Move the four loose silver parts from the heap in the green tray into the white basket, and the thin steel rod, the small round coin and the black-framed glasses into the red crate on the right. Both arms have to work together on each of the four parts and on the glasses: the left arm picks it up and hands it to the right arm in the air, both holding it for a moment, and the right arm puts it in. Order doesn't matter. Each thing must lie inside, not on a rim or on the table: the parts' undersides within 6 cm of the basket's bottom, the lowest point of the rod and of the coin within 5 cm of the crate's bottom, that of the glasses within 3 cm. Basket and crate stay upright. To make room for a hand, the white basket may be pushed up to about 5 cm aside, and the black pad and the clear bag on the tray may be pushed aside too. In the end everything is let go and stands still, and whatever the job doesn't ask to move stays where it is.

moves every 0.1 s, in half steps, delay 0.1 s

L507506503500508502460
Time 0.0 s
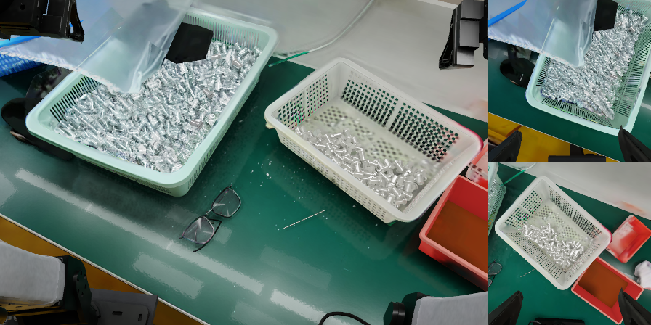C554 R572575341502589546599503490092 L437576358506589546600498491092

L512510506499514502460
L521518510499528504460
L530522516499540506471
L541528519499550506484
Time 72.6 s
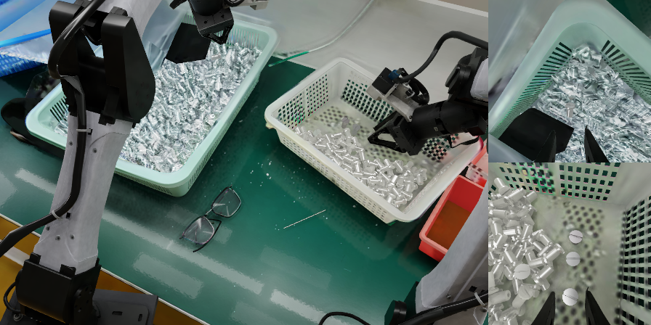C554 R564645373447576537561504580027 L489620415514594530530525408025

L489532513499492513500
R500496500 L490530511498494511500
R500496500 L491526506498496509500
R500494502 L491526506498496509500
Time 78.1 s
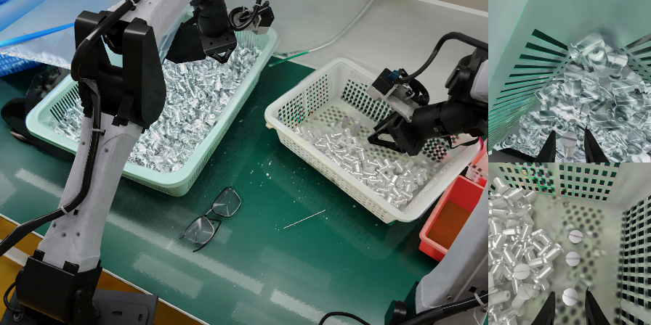C554 R564645373447576538561503579027 L489635418509596526527523406025

L500514500
L500516500
L500514500
L500514500498500500495
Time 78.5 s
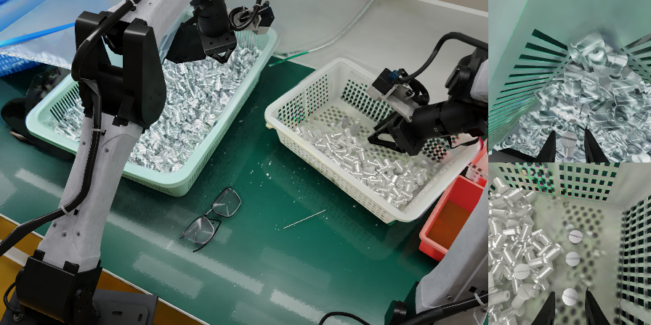C554 R564645373447576538561503579027 L489635418509596526527523406025

L500514500498500500495
L498514500498500500492
L498514500499500502492
L497512503500500502492
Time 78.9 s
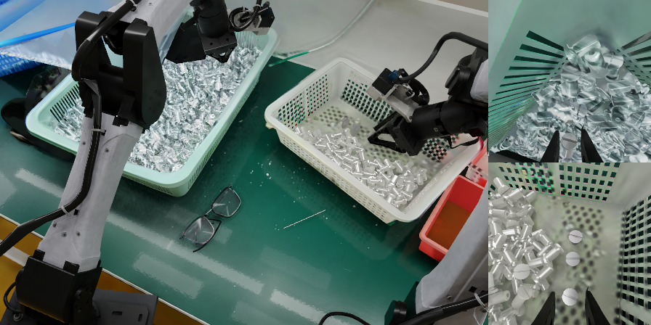C554 R564644373447576538561503579027 L490635418510596525526522406017

L495512505500498502493
L495512503500498502494
L494512499499498502495
L494512499499498502506
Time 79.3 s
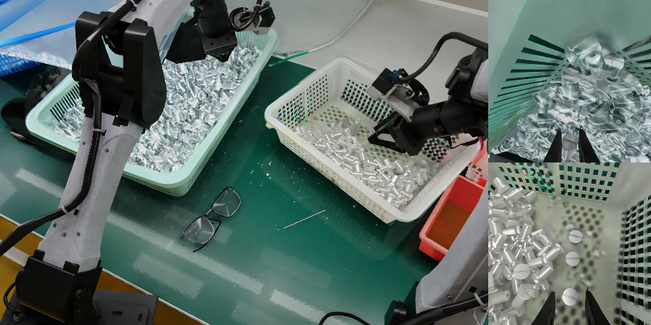C554 R564644373447576538561503579027 L490635418510596526526522406014

R500490498 L492492494
R501480498 L489470488
R503462497 L489448480498490499500
R506446499 L492424475501482494500
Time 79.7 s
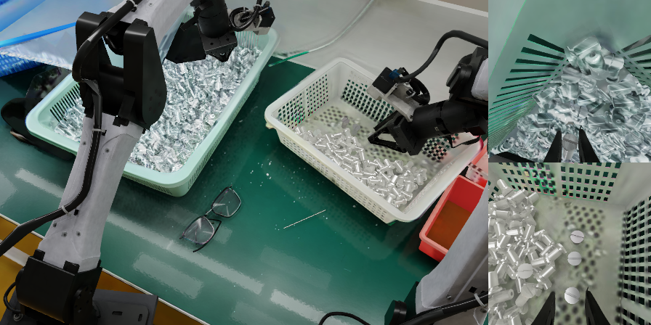C554 R564643372446576537561505579027 L490635417510597524526521406014

R504434499 L496400476505468485500
R504428499506498501500 L500378473507458478500
R491436496511498502500 L500354465508452473500
R491462498511498502500 L502360473511462477500
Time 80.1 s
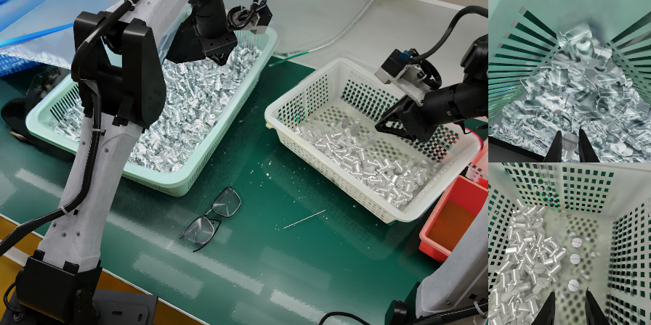C554 R564633371446576538561504579027 L489633413509598520539515409015

R480470492511498504500 L501358471511460477500
R465480483514500509500 L502368465509458475500
R449484475517500512500 L506362464508452473500
R439486469516502517500 L508364457506448474500
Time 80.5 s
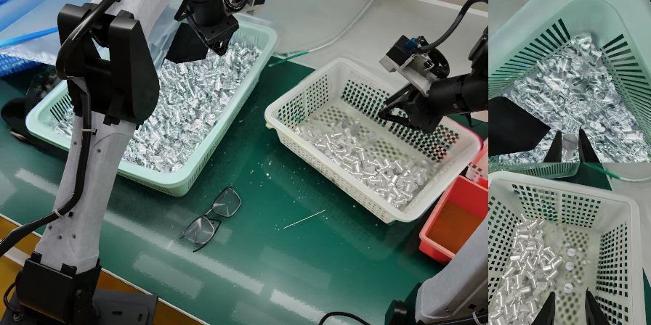C554 R563625372447571547562495579027 L489624410513597520556510418015

R433490468515500519500 L512378454502448475500
R429492467513500522500 L516394455500448475500
R430492465513500522500 L523406449496448476500
R430494465511500522500 L524412445493448479500
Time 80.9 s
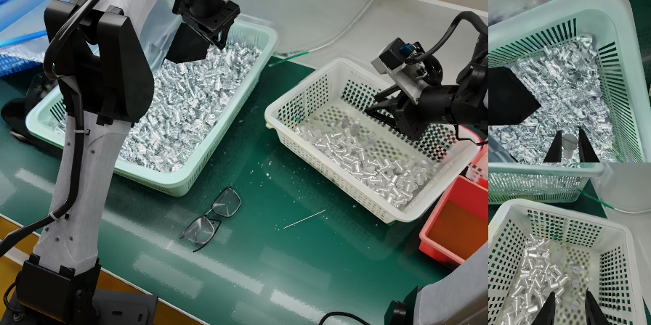C554 R556620370444559558562484576027 L489617405515597518575500434015

R430496465509502522500 L523420439489448480500
R432498464507502523500 L522424446491448479500
R434500464507502523500 L520422446491448479500
R437502466505502521500 L519422442489448480500
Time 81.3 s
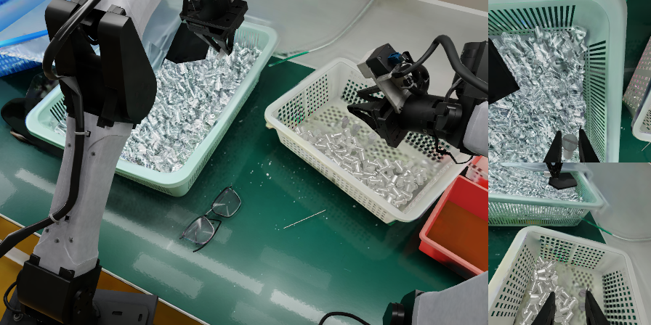C554 R546615367440544567564476573027 L493617399517598511589490455015

R438506465505502521500 L519424440489450480500
R441508467505504521500 L520428438487450480500
R445510468503506522500 L521428440489450480500
R448514471501508520500 L522428444489448480500
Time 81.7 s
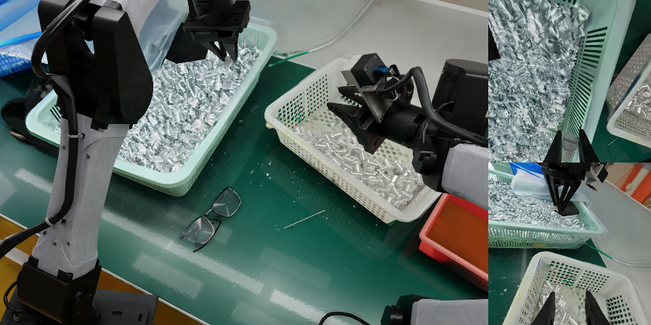C554 R536609363435528571564469570027 L495616392521598504596481479015

R453514474502510518500 L522428444489448480500
R456514477502512518500 L522428446489448478500
R461514480504512518500 L522430444489448478500
R463514484504514518500 L522430444489450480500
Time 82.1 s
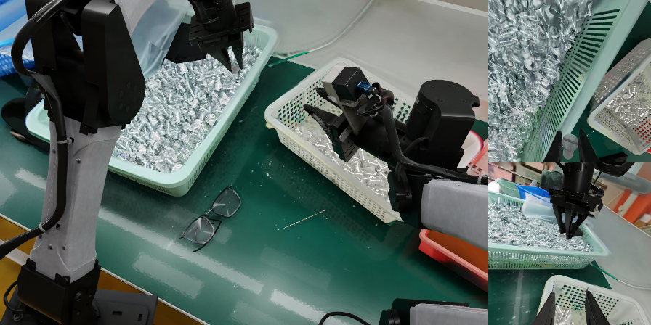C554 R526605358432513572565465568027 L498615386526597499596474506015

R464518486504514516500 L521432442487450480500
R466528496497516515500 L521434442487450480500
R475532506495516514500 L520436444487452480500
R490536511492516510500 L514436456492462485500
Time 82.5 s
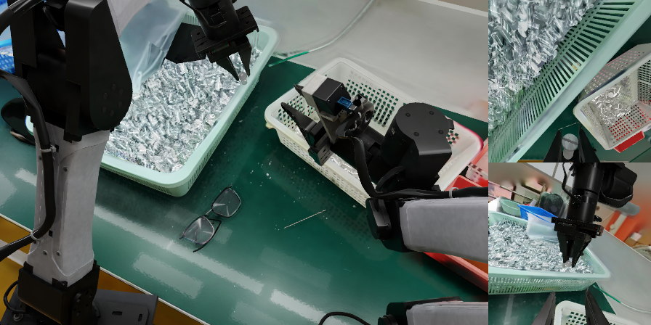C554 R517600355431498572567462563027 L501615380533594496590470531015

R498538517489516507500 L511436460495468487500
R498538519489514505500 L510438465497472488500
R496534519490512502500 L510440463499476488500
R494528520492512502500 L508440465501478487500
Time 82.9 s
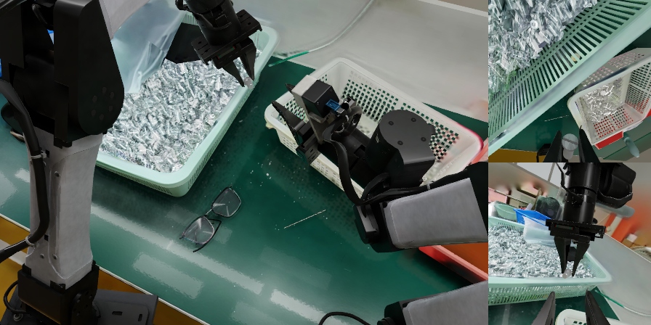C554 R515602356433495574570463561027 L503614376537593494583470547015

R498518519495510503500 L507440468504484489500
R497514521497510503500 L505440470504484489500
R497514523497510503500 L507440470504484491500
R495514522495510503500 L505442470504486491500
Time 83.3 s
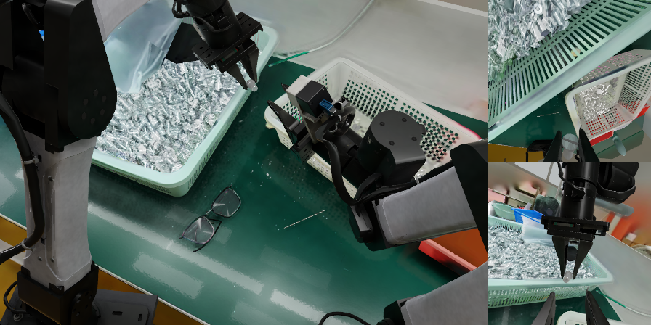C554 R513603358433494574571464560027 L504614374539592494578470555015

R500514516494510501500 L504442474506490492500
R503514514494508501500 L501442479506494492500
R505516511494508501500 L502444481509496494500
R504516509494508501500 L500444482509498494500
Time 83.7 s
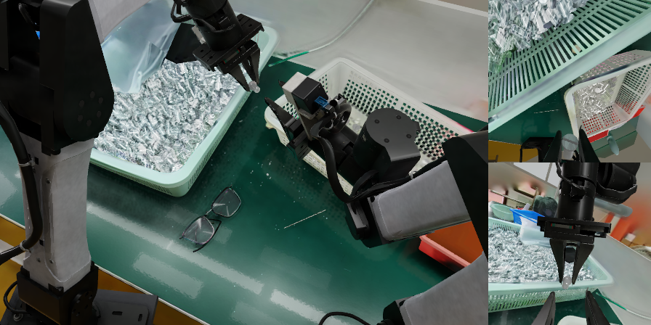C554 R513602359434493575571464560027 L504613373540591494575471559015

R504518509494508501500 L500444482511498493500
R504518509494508501500 L498448484509498494500
R504514507494506501500 L499460486507498496500
R503508503 L498480492
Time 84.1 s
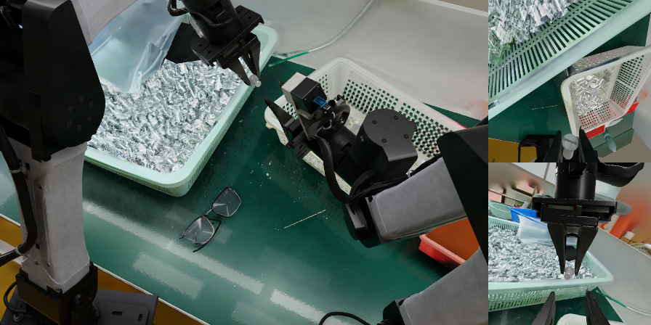C554 R513604360435494576573465559027 L505608372543590497574467558015

R500504502 L499496496
R500504500 L498502499
L498502499
hold
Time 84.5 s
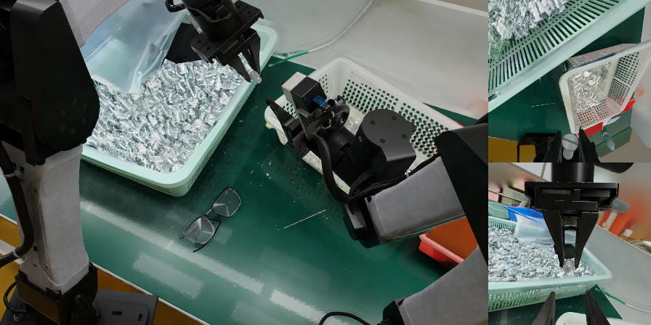C554 R513604360437495577574466558027 L505606371543590498573466559015

hold
R487500507
R479498515
R481496517
R486494520
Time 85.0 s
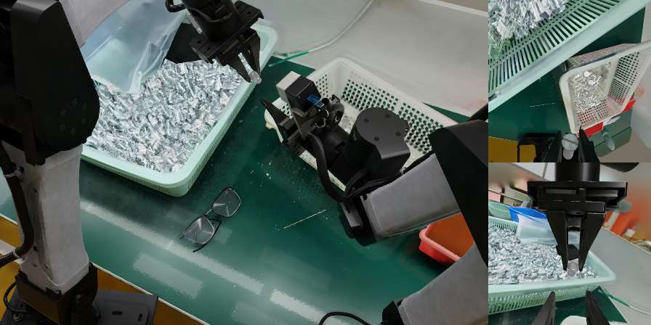C554 R511604361436495577573466559027 L505606371543590498573466559015

R488496519
R488496519
R491496514
R491496514
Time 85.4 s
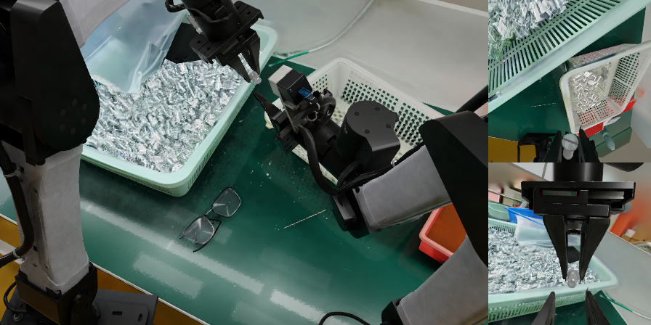C554 R509604364436495577573466559027 L504606371543590498574466559015

R490496517
R490496519
R493496514
R496496509
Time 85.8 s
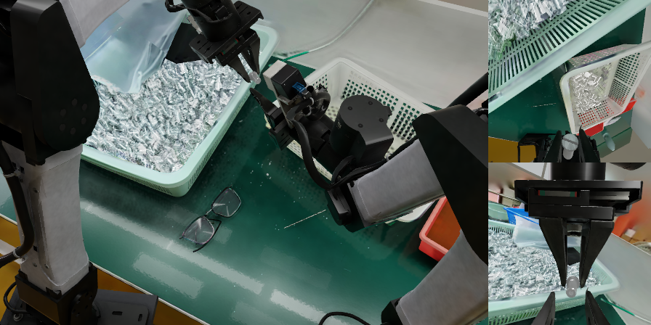C554 R507604366436495577573466559027 L504606371543590498574466559015

R497498505
R499498504
R499498504
R499498504
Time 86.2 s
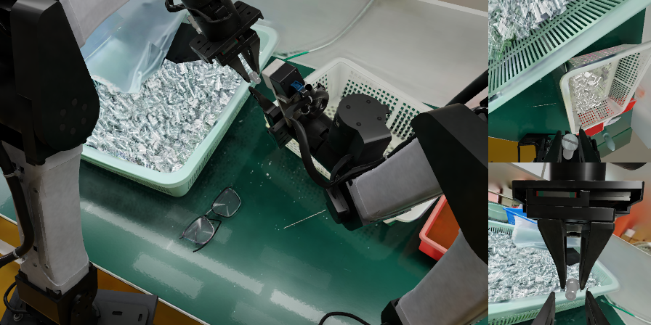C554 R507604366436495577574466559027 L504606371543590498574466559015

hold
hold
hold
hold
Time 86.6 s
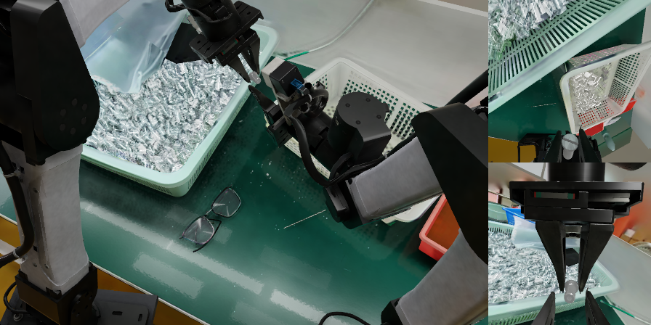C554 R507603367436495577574466559027 L504606371543590498574466559015

R500500500502500500495
R500500500502500500495
R500500500502500500492
R500496500502500500492
R500496500502500500492
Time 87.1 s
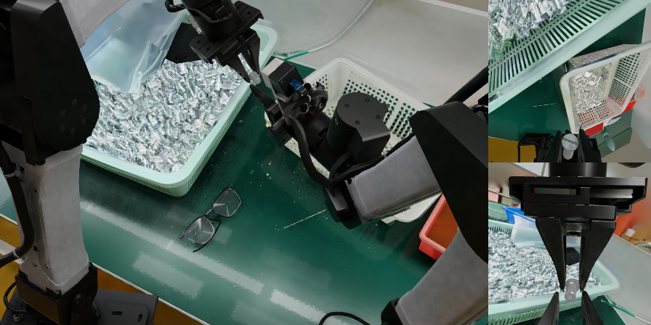C554 R507604367436496577573466559018 L504606371543590498574466559015

R500496500502500500493
R500498500500500500494
R500498500500500500495
R500496500500500500495
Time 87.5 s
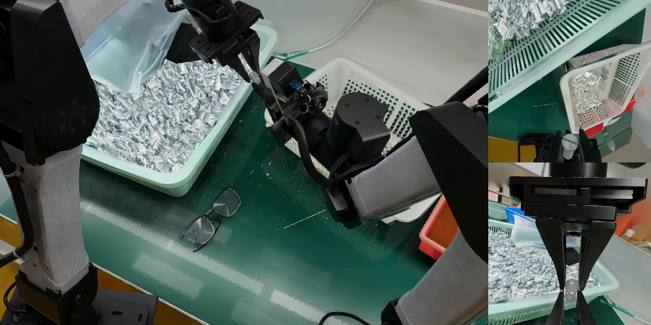C554 R507604367436496577573466559011 L504606371543590498574466559015

R500496500500500500495
R500496500500500500506
hold
hold
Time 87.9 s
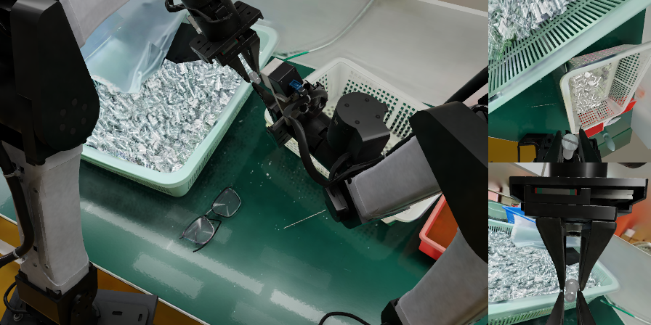C554 R507604367436496577573466559010 L504606371543590499573466559015

hold
hold
hold
hold
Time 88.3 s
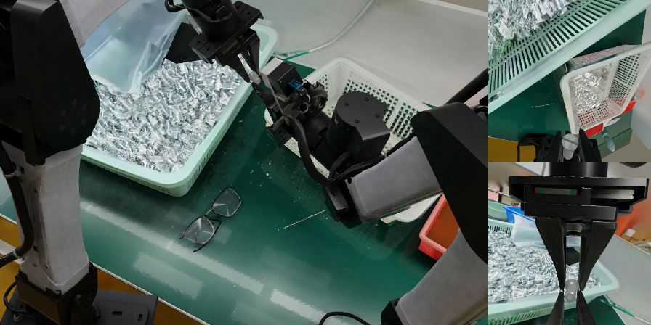C554 R507604367436496577573466559010 L504606371543590499573466559015

hold
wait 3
L500500500500502500540
L500500500500502500540
L500500500500502500528
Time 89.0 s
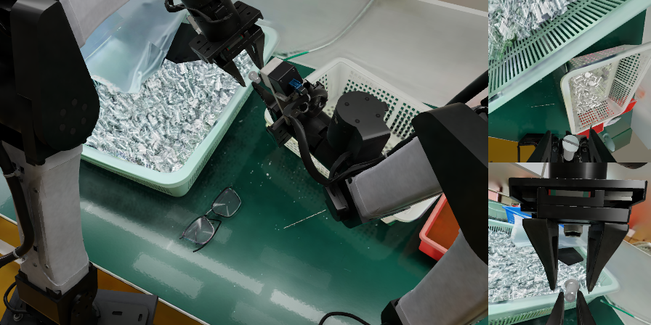C554 R507604367436496577573466559010 L504606371543590498574466559044

L502500501500500498509
hold
hold
hold
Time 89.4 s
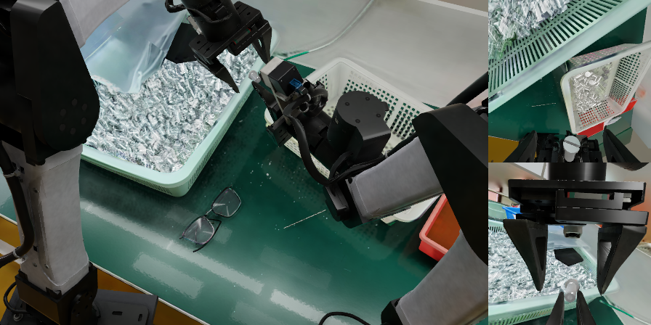C554 R507603367436496577573465559010 L504606371543590498574466559062

hold
R516504482 L490482502500500500500
R531506464 L480464501502502501500
R549516456490508502500 L483468496508514506500
R563530461480514503500 L487482497514526509500
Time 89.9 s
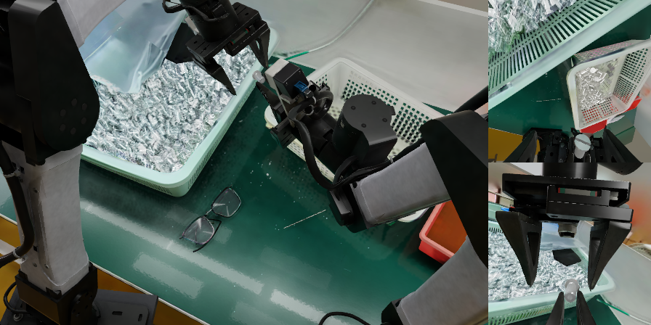C554 R509602364438494578574465557010 L503604368541591494575469558062

R567538478470524505500 L485504489516536517500
R570538490465530508500 L484514483520542522500
R574538499463536511500 L486520476520548524500
R579536504463540511500 L483526471517548527500
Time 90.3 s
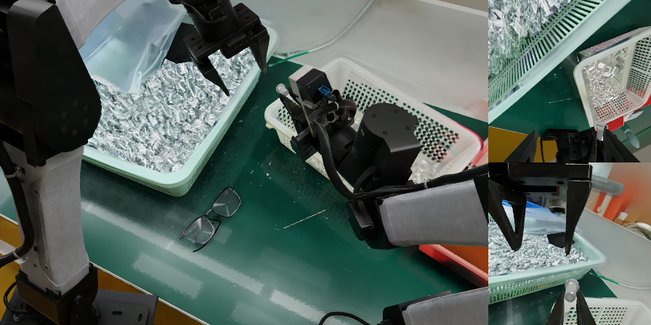C554 R519606361447506585581473553010 L502605365535594493586471543062

R581538504461542511500 L478528468517548529500
R581534506463542511500 L476526469517548529500
R581520512470542511500 L476524469519548528500
R578512517472542513500 L475524471519548528500
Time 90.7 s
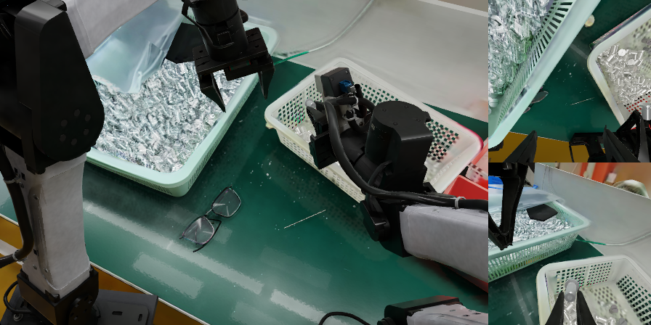C554 R531613361465526590591486540010 L501610359521597491596481519062

R577512515472542513500 L475524473519548528500
R577512513472542511500 L478522476521548528500
R577512513472544511500 L479522478521548528500
R577512513472544511500 L479522478520548526500
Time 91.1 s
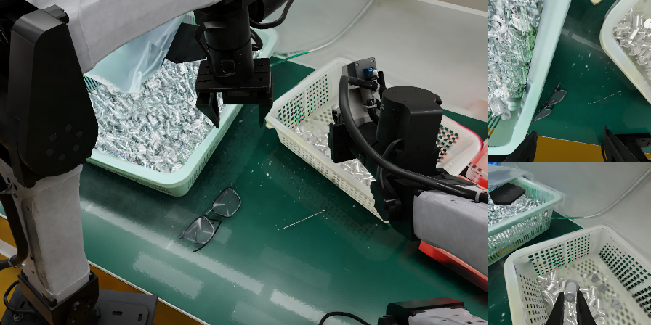C554 R542617363483542589598495521010 L499615351506600492599493493062

R579514512472544511500 L479522480518548526500
R579520512469542509500 L479522480519548528500
R576528511467542510500 L479532480521548528500
R575528511467542510500 L479542478521548528500
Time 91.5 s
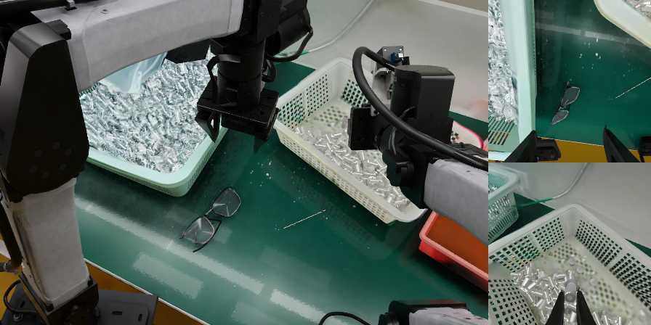C554 R554620364499558582600500500010 L498620345493600499594506467062

R570526510471540509500 L474554477518544526500
R568526509473538508500 L475562479516540525500
R555524506479530507500 L476552485515530521500
R545546508482524504500 L479540490514524517500
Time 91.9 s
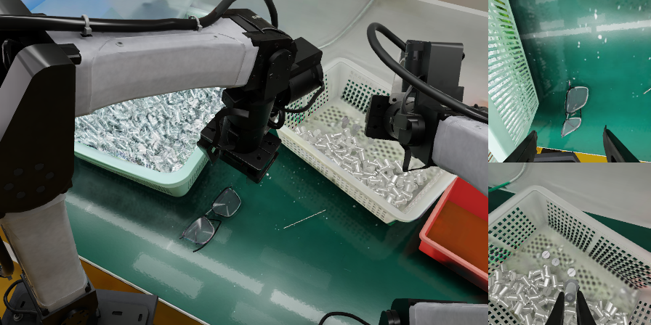C554 R564623365512571570598502481010 L496630339483598507583518447062

R539564509486520503500 L485530495513518513500
R532566505486516503500 L488520501512514509500
R524564498491510504500 L489508507510508506500
R516560498495506503500 L492498510509504504500
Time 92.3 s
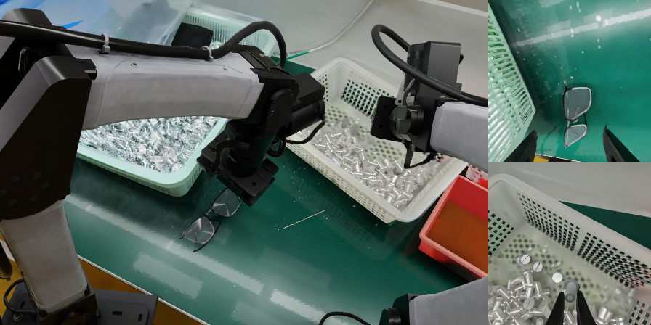C554 R569629368517574565596502473010 L494637336478597511576524440062

R512568491492504502500 L494494512509502502500
R506576480486502503500 L496494509509502502500
R505568478486502503500 L496496509507502503500
R506560480488502503500 L496496509507502503500
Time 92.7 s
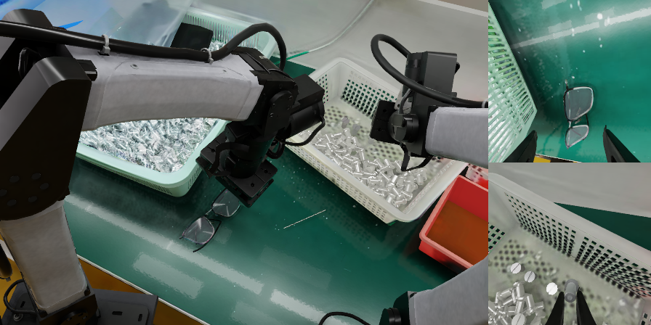C554 R571634370518573566596502472010 L494637337477597512575525440062

R504556481488502503500 L496496507506502501500
R501556477488502503500 L497498505
R501554477488502503500
R501554477488502503500
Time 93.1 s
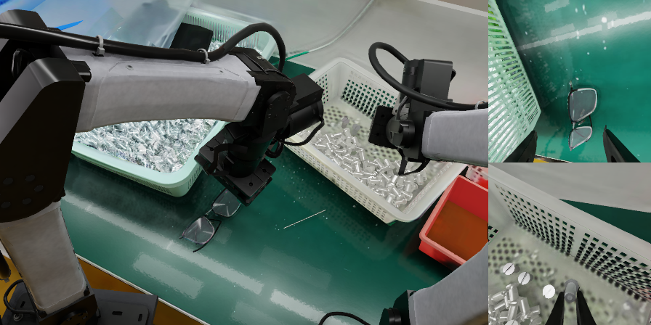C554 R571638370518573566596502471010 L493636338477596515575527440062

R501552477488502503500
R501546477488502503500
R501540477490502502500
R501536479490502502517
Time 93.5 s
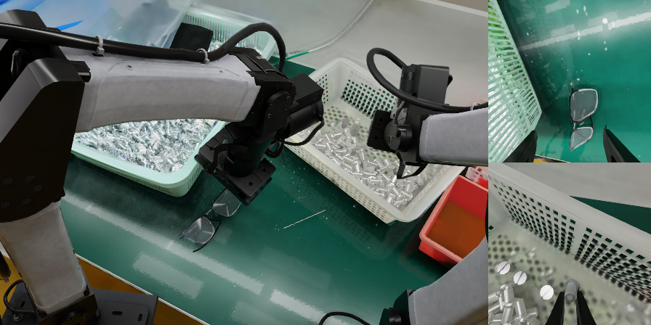C554 R571640370518573565596502471010 L493636338477596516575528440062

R501536477490502502517
R501536477488502503510
R502530481490502502500
R504516489
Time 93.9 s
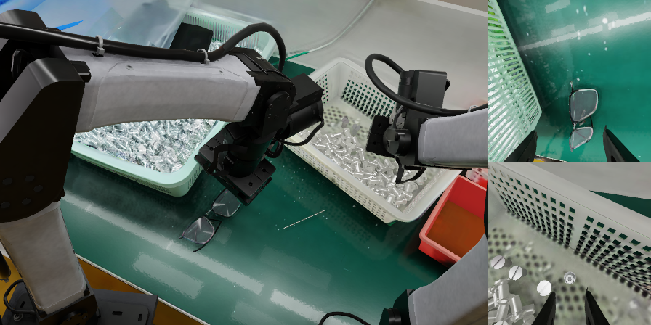C554 R571643368518575563596502471026 L493636338477596516575528440062

R503510493
R501504496
R500504498
hold
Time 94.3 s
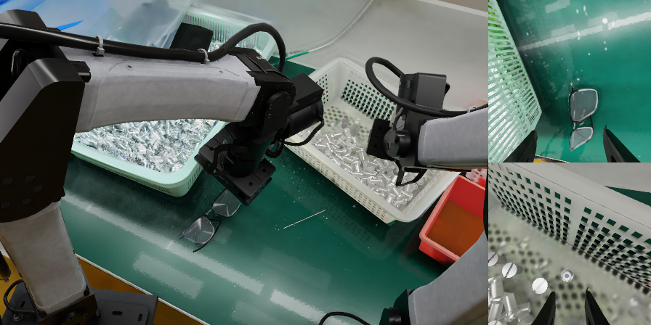C554 R572644367518576562595502470027 L493636338477596516575528440062

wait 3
R500482502 L501516498
R499466502502502500500 L501534496
R498458527508514498500 L499548494
R497450556516526496500 L496554493
R496454571518536496500 L494554493495500505500
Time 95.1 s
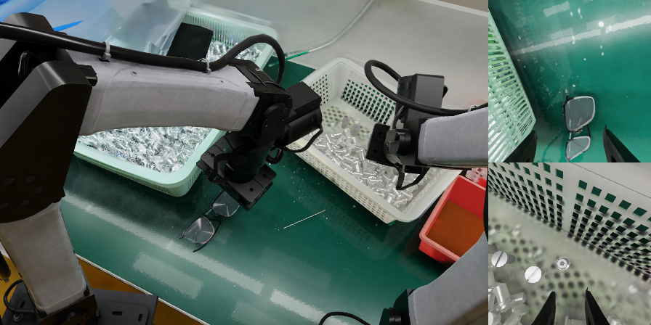C554 R572645366520580557594501467027 L494640338480596518575527440062

R495472565512542497500 L492554492496500507500
R499482558509546496500 L494548493495500505500
R500478562513548495500 L495546495495498505500
R498480560513548495500 L495534495495498505500
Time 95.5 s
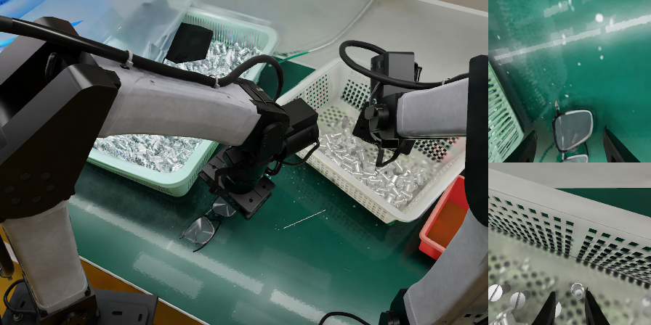C554 R570644374531578554587500450027 L494647337480596518575527439062

R498478560515548494500 L493524496495498505500
R517478556515540494500 L495516495495498505495
R536474555515532494500 L495514497497498505495
R559472552513522495500 L495514497497498505492
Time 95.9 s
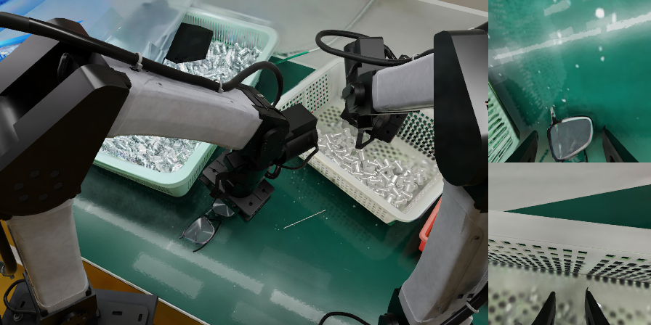C554 R570645381543577547575499434027 L494649337479596517575527439059

R577476548509512496500 L495514497497498505492
R564478536507506496500 L497510497497498503492
R577478540507504494500 L498506499498498500492
R599478547506504492500 L498504499498498500492
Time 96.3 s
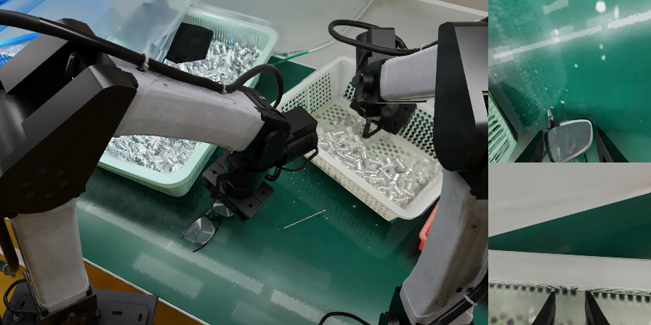C554 R575644385543577546571502430027 L493650337478596516574527439047

R592478542508506490500 L498504500499500502492
R584478536506504488500 L498502500500500502492
R580476535506504488500 L498502500500500502492
R578476535507506488500 L498502500500500502495
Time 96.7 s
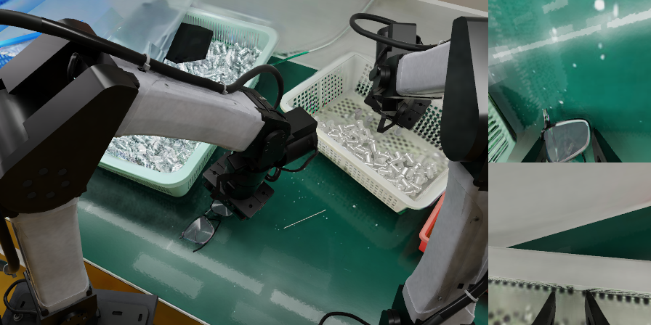C554 R582645388542578546572502430027 L493650337478596516574527439040

R576476534509508488500 L498502500500500502495
R558474528511510485500 L498502500500500502506
R538472520511510485500
R522472515511512485500
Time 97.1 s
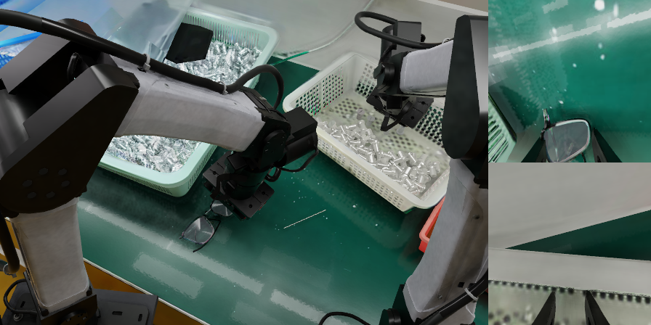C554 R582645388540579546573503432027 L493650337478596516574527439040

R509472512511512485500
R498474511511510485500
R492474508509508488500
R489478505508506490500
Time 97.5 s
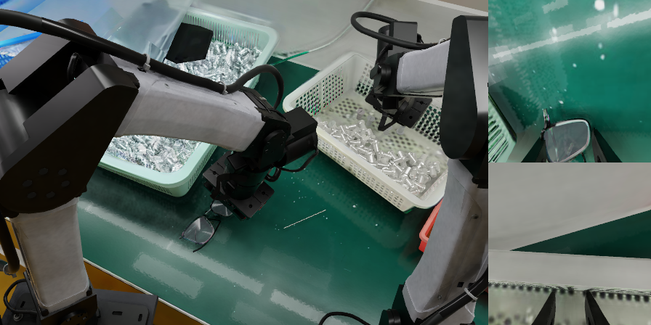C554 R583645389544577546571502430027 L493650337478596516574527439040

R489480505506504492500
R484482504505502495500
R482482504505502495500
R480482503505500495500
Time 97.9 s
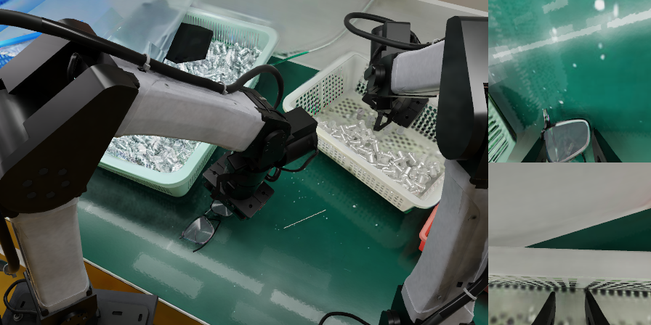C554 R582644388546576546569501428027 L493650337478596516574527439040

R478482501
R477482499
R484480502
R488478503
